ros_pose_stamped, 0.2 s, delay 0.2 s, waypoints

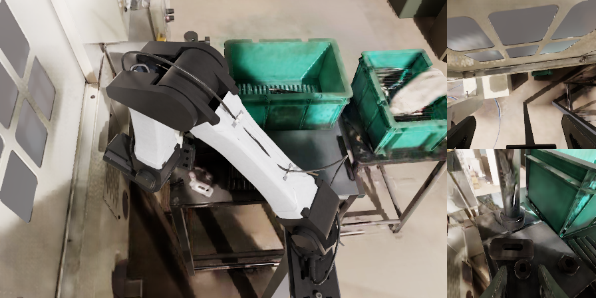R 239 -487 81, -30 -87 -39, -95 32 1, 34. L 272 232 471, 49 -1 -87, -1 -100 0, 92. Camera 157 5 776, -1 -54 -84, -100 0 1
right_pose: {position: {x: 0.2388, y: -0.4866, z: 0.0810}, orientation: {x: 0.488, y: -0.675, z: 0.318, w: 0.454}}
right_gripper: {position: 0.0345}
left_pose: {position: {x: 0.2719, y: 0.2319, z: 0.4713}, orientation: {x: 0.968, y: -0.005, z: 0.251, w: 0.004}}
left_gripper: {position: 0.0922}

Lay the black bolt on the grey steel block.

right_pose: {position: {x: 0.2518, y: -0.4755, z: 0.1200}, orientation: {x: 0.487, y: -0.672, z: 0.327, w: 0.451}}
right_gripper: {position: 0.0358}
left_pose: {position: {x: 0.2721, y: 0.2319, z: 0.4716}, orientation: {x: 0.968, y: -0.005, z: 0.252, w: 0.004}}
